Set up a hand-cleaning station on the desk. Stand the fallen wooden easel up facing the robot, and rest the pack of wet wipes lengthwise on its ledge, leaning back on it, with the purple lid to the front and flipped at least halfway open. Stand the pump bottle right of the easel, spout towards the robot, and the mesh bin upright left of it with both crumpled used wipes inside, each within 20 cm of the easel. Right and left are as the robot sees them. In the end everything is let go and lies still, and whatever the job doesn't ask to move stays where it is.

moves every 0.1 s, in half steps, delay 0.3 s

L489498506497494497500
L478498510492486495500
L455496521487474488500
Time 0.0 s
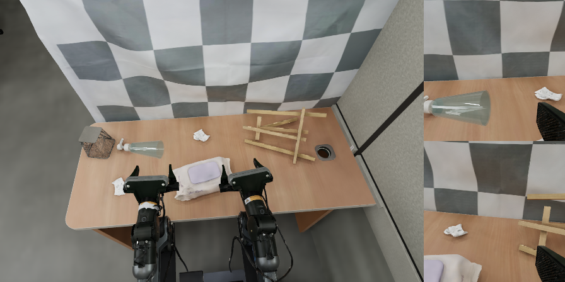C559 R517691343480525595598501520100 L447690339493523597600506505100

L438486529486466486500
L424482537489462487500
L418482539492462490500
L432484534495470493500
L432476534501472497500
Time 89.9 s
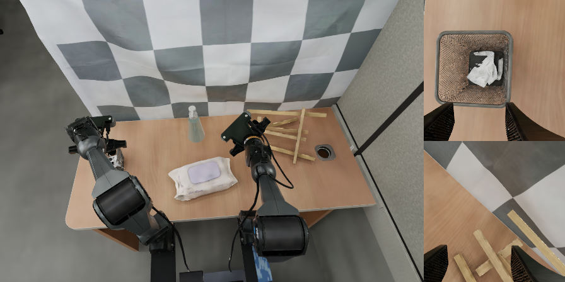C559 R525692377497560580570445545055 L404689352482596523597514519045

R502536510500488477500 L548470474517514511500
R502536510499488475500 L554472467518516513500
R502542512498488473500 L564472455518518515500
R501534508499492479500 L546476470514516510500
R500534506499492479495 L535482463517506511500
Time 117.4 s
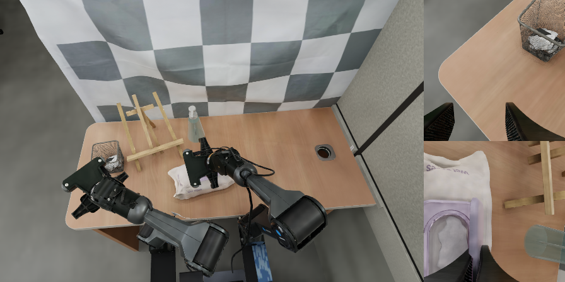C559 R484703347463585537477453585002 L409683314451582528565514575045

R511406466514500503499
R509398473515498505499
R484388497518494502499
R458380518521488499499
R428380542522488502499
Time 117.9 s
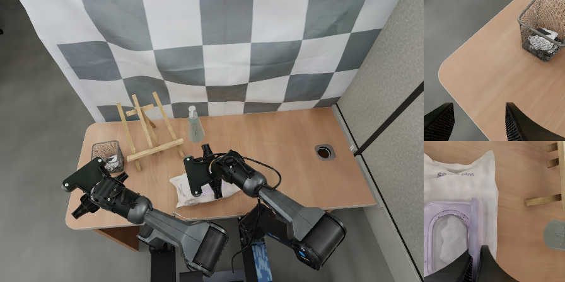C559 R488694334468590530477461589002 L409683314451582528565514575045

R411390552521488505499
R409406553520490508499
R411414554523490511499
R426424549524492512499
R427424551525492514499
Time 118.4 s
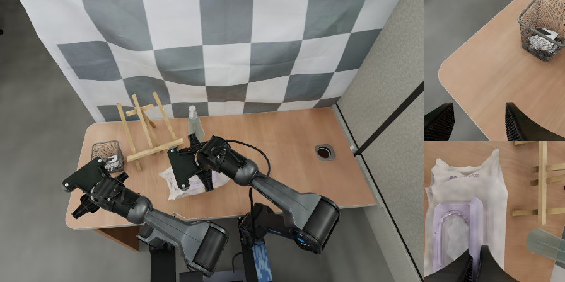C559 R477679337471591529468462587002 L409683314451582528565514575045

R424420554525494514499
R431424549525494514499
R429422550525494516499
R426418553528494517499
R431420551528494517499
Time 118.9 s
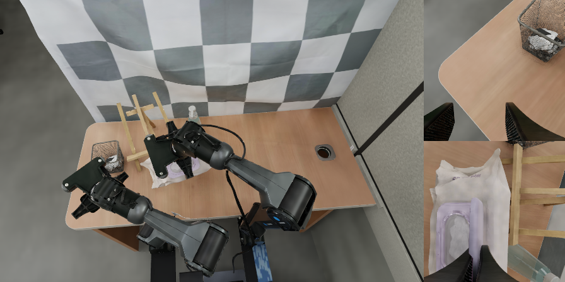C559 R464673344470590531466459585002 L409683314451582528565514575045

R430416554530494519499
R429412556530494519499
R434414552530496519499
R439424555530496519499
R446434556528496519499
